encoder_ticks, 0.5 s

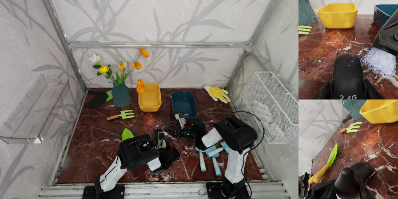R joints 27 112 31 60 -42 30, 323 -36 77, 36 89 -26, 60 -44 -67, 35. L joints -67 124 44 38 -63 -39, 287 14 22, 95 4 -31, 4 -100 0, 51. Camera -155 98 900, 66 -3 -75, -2 -100 1
2361,3321,2404,2734,1571,2392,35,1287,3456,2545,2476,1337,1606,51

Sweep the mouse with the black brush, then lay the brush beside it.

2364,3330,2417,2756,1585,2398,0,1287,3456,2545,2476,1337,1606,10
